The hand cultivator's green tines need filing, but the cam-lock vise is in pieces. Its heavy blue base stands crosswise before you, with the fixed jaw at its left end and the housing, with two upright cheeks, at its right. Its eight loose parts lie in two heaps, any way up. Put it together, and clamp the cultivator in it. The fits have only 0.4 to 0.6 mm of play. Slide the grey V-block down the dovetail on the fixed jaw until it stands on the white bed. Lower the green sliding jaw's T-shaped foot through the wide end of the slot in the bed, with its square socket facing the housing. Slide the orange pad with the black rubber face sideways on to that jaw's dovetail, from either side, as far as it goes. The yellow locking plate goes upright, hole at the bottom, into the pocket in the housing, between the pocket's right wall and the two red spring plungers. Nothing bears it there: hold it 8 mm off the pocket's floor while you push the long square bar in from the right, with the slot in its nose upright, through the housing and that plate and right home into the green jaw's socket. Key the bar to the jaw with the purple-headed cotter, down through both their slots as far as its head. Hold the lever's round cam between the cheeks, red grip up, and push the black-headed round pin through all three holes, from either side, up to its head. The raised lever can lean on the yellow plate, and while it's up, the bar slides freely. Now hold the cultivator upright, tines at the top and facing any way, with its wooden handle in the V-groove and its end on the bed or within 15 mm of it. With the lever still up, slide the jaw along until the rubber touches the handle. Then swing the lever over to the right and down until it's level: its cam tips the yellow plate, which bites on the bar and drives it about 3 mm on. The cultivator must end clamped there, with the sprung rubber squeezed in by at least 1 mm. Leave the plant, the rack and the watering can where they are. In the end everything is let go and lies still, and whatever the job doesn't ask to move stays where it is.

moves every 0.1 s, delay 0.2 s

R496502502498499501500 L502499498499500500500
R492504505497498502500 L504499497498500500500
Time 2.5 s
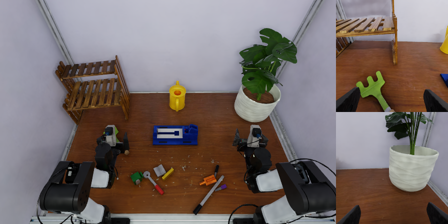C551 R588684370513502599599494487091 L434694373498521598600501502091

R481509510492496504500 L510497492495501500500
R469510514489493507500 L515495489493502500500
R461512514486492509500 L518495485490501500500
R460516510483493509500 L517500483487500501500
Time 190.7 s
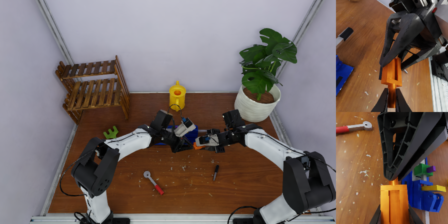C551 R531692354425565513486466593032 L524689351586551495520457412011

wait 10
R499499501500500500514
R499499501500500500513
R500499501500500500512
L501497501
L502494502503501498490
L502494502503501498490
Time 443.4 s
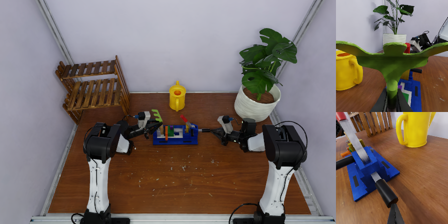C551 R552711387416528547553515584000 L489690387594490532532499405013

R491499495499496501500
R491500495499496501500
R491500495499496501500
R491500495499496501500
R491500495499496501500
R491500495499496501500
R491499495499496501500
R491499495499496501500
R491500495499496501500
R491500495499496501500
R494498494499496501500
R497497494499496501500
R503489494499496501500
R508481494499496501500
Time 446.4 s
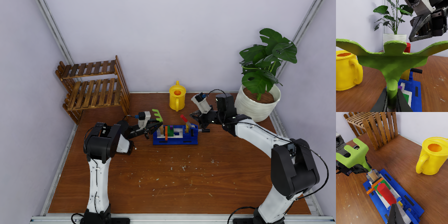C551 R521677386428548550562513577000 L489690387594490533533499405013

R493480509502528491500
R494480507503528492500
R506485510502523494500
R506485510504524495500
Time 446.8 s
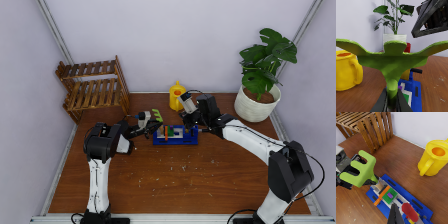C551 R508672383440554560574508567000 L489690387594490533533499405013

R503486507505525496500
R507489509505522496500
R506505510504518497500
R513524518504518498500
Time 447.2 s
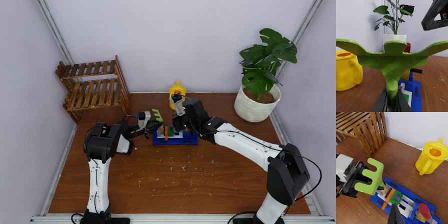C551 R500669379451554568582503557000 L489690387594490533533499405013

R517526522503516498500
R516539521502513497500
R515543520502510498500
R516547520502509499500
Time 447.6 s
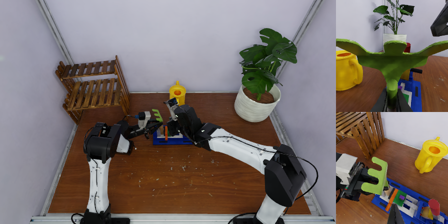C551 R498674378457553573587501550000 L489690387594490533533499405013

R515535520502508499500
R515530524503508500500
R516527529504508501500
R519524535504508500500
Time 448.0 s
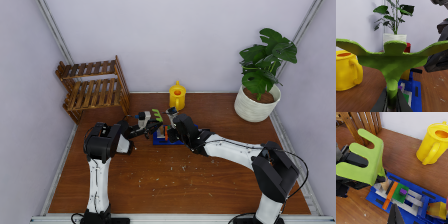C551 R499685377459554573587500549000 L489690387594490533533499405013

R522521539502507499500
R528508539502507499500
R530495535502506499500
R532484529503505499500
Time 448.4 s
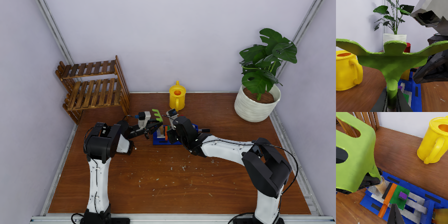C551 R500692382460554574588501547000 L489690387594490533533499405013

R535479523503504499500
R540478518503504499500
R544476515502504499500
R546485512501504498500
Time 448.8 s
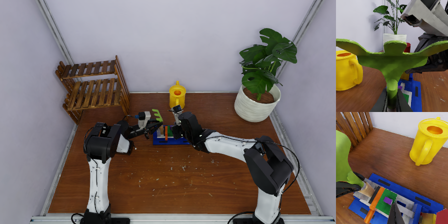C551 R505690386461553575589501546000 L489690387594490533533499405013

R545494511500504497500
R543502510499504496500
R541504509498504496500
R539503509499504496500
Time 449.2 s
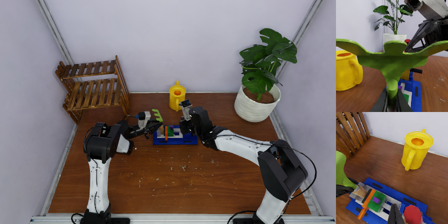C551 R513683387460550577589502546000 L489690387594490533533499405013

R539502509499504497500
R539503509500504497500
R538504510500504497500
R538504510500504497500
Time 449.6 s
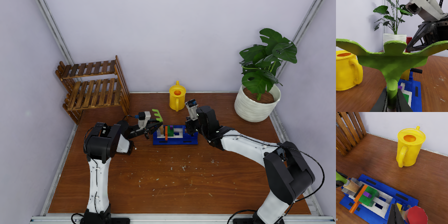C551 R520683387460551576589502546000 L489690387594490533533499405013

R537503510501504498500
R537503510501504498500
R538504511502505498500
R539505513502505498500
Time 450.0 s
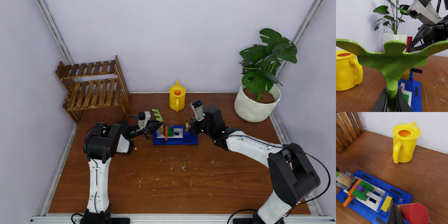C551 R526685387459553575588502547000 L489690387594490533533499405013

R541508514502506497500
R543510515502507497500
R546513515502509496500
R548518516502510496500
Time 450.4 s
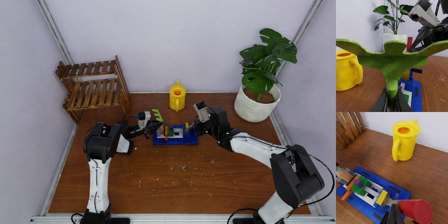C551 R529686386455551573586504551000 L489690387594490533533499405013

R550521517502511495500
R551524518501511495500
R551526518501512494500
R549524518500513493500
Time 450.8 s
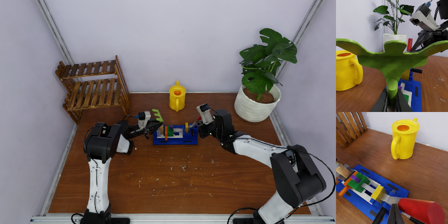C551 R532689385452549572585505553000 L489690387594490533533499405013

R548527519499514493500
R548529519498515492500
R549531519498515492500
R549531519497516492500
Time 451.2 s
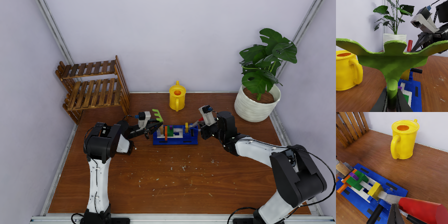C551 R533690385449546572583505555000 L489690387594490533533499405013

R550533519496516491500
R551534520496517491500
R553536520496518491500
R554537520496519491500
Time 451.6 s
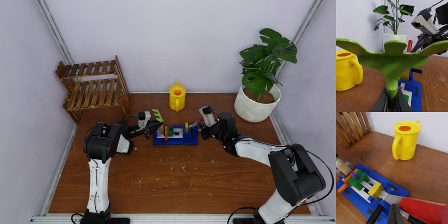C551 R533691385447545572582505557000 L489690387594490533533499405013

R555536520495519490500
R555534520495520490500
R555532520495520490500
R555532520495520490500
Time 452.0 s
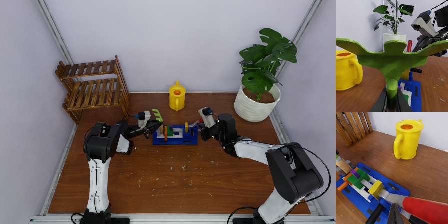C551 R533692385445544571581506559000 L489690387594490533533499405013

R555532520494520489500
R555532520494520489500
R555532520494520489500
R555532520494520490500
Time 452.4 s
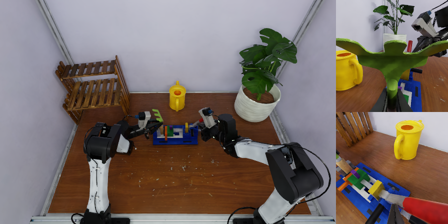C551 R533692385445543571580506559000 L489690387594490533533499405013

R555532520494520490500
R555532520494521490500
R555532520494521490500
R555532520494521490500
R555532520494521490500
R555532520494521490500
R500500500500500500500
hold
R503501502
R511502506500503499500
R515502508500505499500
R515502508500505499500
R515502508500505499500
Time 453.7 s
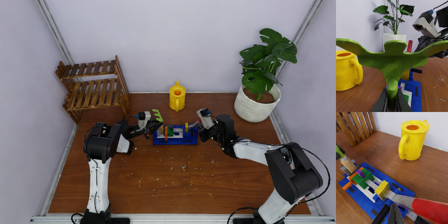C551 R530692384443543570579506561000 L489690387594490533533499405013

R510501505500503499500
R501501500500500500500
R494500497
R495500497
R496500498
hold
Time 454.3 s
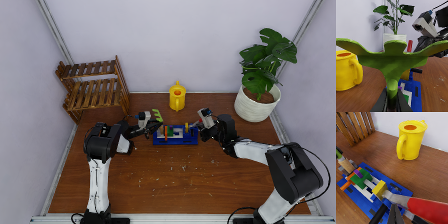C551 R531692384443543570579506561000 L489690387594490533533499405013

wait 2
R502498498
R504496498
R507491496500502499500
R509486496499505498500
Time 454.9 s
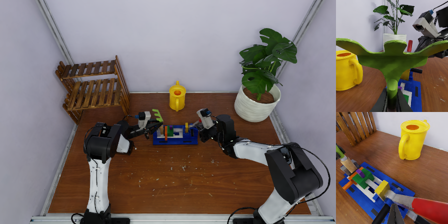C551 R530692383443543570579506561000 L489690387594490533533499405013

R509483497497511495500
R508483498495515492500
R505486505494517491500
R506486513495517492500
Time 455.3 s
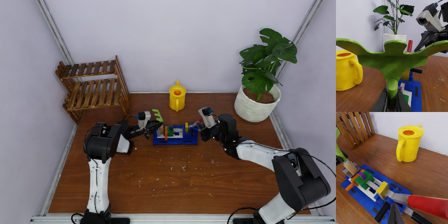C551 R531687382447544573582504557000 L489690387594490533533499405013

R510495520495514493500
R512503524496511495500
R513513522496507496500
R514519518496505496500
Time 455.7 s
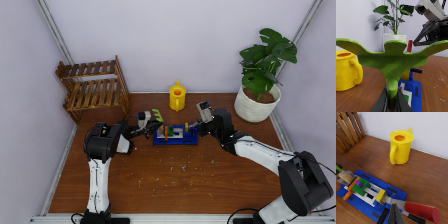C551 R531680385459547578589500547000 L489690387594490533533499405013

R518517513497503497500
R519513510498502498500
R519512507
R520516506
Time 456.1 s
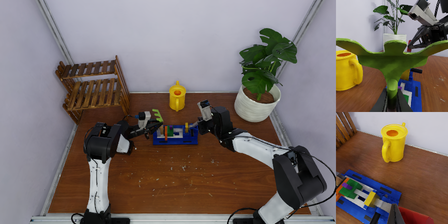C551 R534685388462551577590501544000 L489690387594490533533499405013

R525521506499502497500
R529526506499503496500
R529529505499504496500
R527530505498504496500
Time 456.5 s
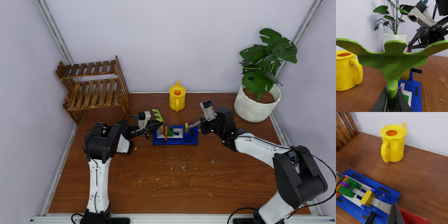C551 R536686389459549577589502546000 L489690387594490533533499405013

R524530505498503496500
R522531505497503496500
R520532504497503496500
R517530503497502496500
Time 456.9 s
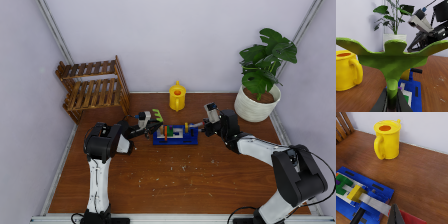C551 R542691389460548578589501545000 L490690387594490533533499406013

R514527502497502496500
R513526501496501497500
R512526500496501497500
R512527500496501497500
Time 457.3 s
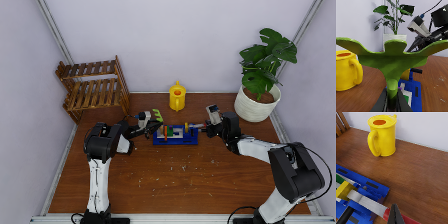C551 R544694390461548579590501544000 L490690387594490533533499406013

R511527499495501497500
R510525499495501497500
R509522498495501497500
R508521498495501497500
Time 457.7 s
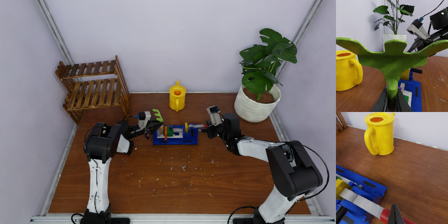C551 R545696391462547579590500543000 L490690387594490533533499406013

R508520498495501497500
R508520498495501497500
R507519498496501497500
R506517497496501497500
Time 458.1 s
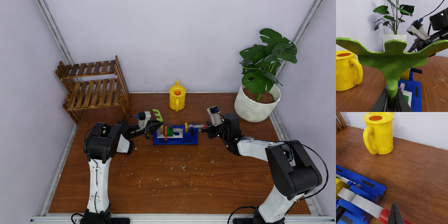C551 R546697391462548579590500543000 L490690387594490533533499406013

R504512497497500498500
R502506498
R502506498
R501506498
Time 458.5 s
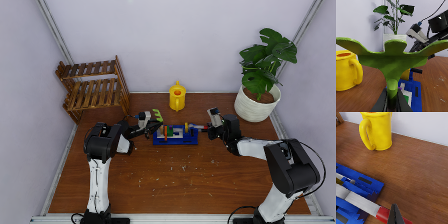C551 R547700391463550579590499543000 L490690387594490533533499406013

R501506498
R501506497
R501506497
R500506497
R500506497
R501505497
R500505497
R500505498
R502502495 L500500500500500500518
R503499492 L500500500500500500518
R506492485 L500499500500500500510
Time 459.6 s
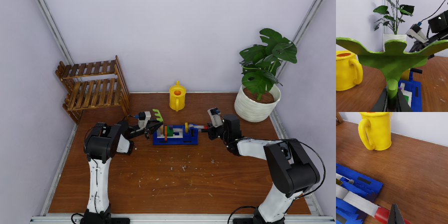C551 R547700391463549579590499543000 L490691387594490533533499405020

R509483480 L500496500
R510476476498500500540 L496493498
R508471478500499500540 L493491497
R504461488505499502540 L493490497
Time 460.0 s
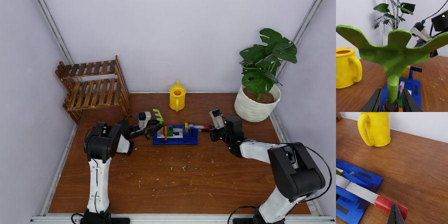C551 R550701386465554577591500542009 L490692387594491533533497405030

R500452497510499503520 L494487499504500500500
R498451501512498504511 L496485500504500499500
R498454502512498504500 L498485500505500499500
R498456503512498504500 L498485500505500499500
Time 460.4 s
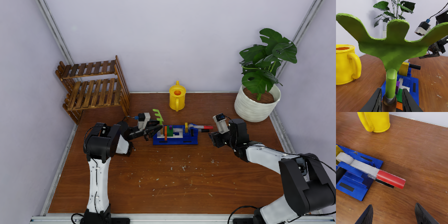C551 R554700377467561572591501541059 L488693386594492532532495405030

R497456505513499504500 L498485500505500499500
R495457507513498504500 L498485500505499499500
R495457508514499504500 L498485501505499499500
R496456508514498504500 L498487501504499499500
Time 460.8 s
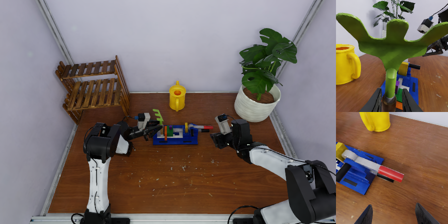C551 R555698375467562571591501541059 L488693386594492532532496405030

R496456508514499504500 L499492501503499499500
R496457509514499504500 L499497501
R494459511514499504500
R494461512514499504500
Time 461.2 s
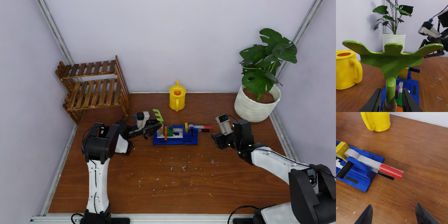C551 R555697373467562571591501541059 L488690386594491532532499405030

R494461513514499504500
R494461513514499504500
R494460513514499504500
R494463513513499504500
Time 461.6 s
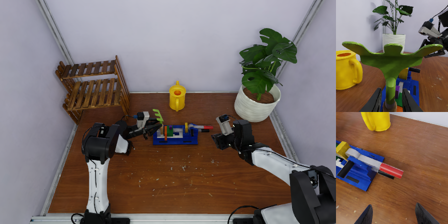C551 R556696373467562571591501541059 L488689386594491532532499405030

R494470512511499504500
R495477511509499503500
R497484509506499502500
R498490505504500501500
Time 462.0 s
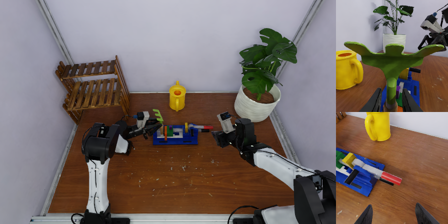C551 R555689375465555576591500542059 L488689386594491533533499405030

R499495502
hold
R501501500
R501502499
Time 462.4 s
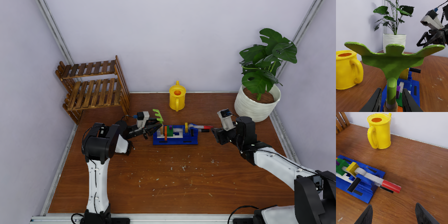C551 R554686377464551578591499542059 L488689386594491533533499405030

R501502499
R502502500
R501502500
R501502499
R501502499
R501502500
R501502499
R501502499 L496501498500500502500
R501502499 L492501497499500503500
R501502499 L484503493498500506500
R500502499 L479504491497501508500
R500502499 L483506491497502507500
R500502499 L487509490496503507500
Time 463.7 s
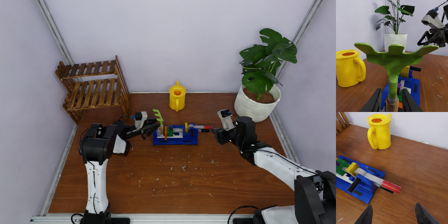C551 R554686377464551578591499542059 L484689385594492534534500406030

R500502499 L491513488494503506500
L492513487494503505500
L492509488495503504500
L493508490496503504500
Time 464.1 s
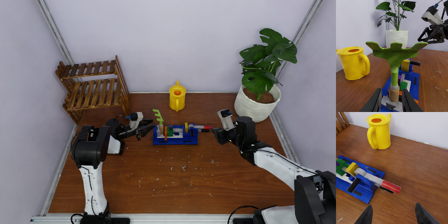C551 R554686377464551578591499542059 L479689384593498536536501407030

L496508491496503503500
L496507491496503503500
L496507490496503502500
L495507489495503502500
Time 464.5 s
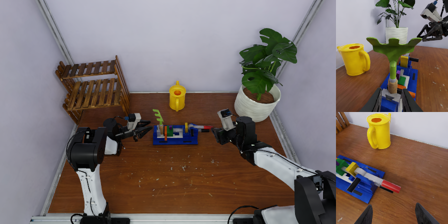C551 R554687377464551578591499542059 L476689382593501535535502407030

L497506491496503502500
L499505493496503501500
L501505494497503501500
L502505494497503500500
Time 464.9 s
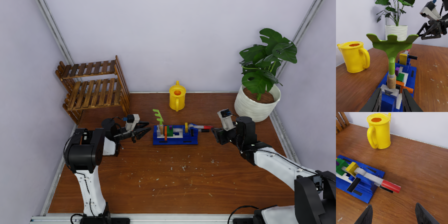C551 R554687376464551578591499542059 L475690381593503535535501406030

L501505494497503500500
L501505494497503500500
L501505495497502500500
L501504497
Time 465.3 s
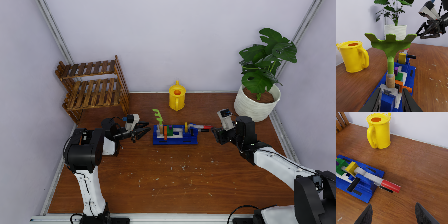C551 R554687376464551578591499542059 L475690380594503534534500406030

L500502499
hold
hold
hold
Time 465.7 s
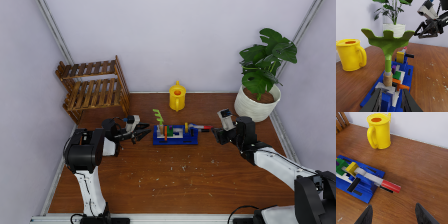C551 R554687376464551578591499542059 L475691379594504533533498406030

hold
hold
hold
hold
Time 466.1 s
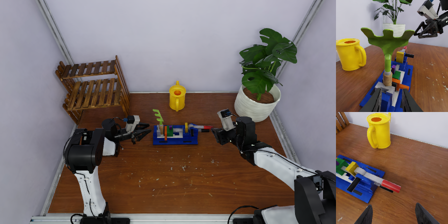C551 R554687376464551578591499542059 L475691379594504533533498406030

hold
hold
hold
hold
